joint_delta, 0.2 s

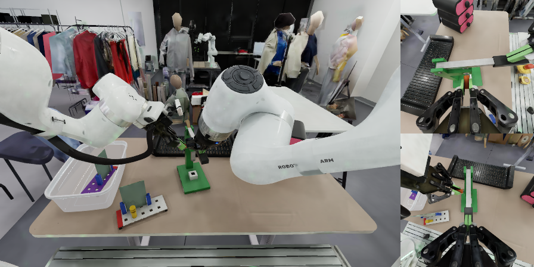R joints 31 -22 19 -141 -24 149 53, 378 -12 241, 56 16 -81, 28 -96 0, 0. L joints -7 -10 -22 -135 -58 142 88, 469 64 196, 17 -64 -75, -96 -27 1, 16. Camera -118 11 589, 86 -3 -50, -2 -100 2

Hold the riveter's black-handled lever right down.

R498508502495498504503499 L499508495507506506491484
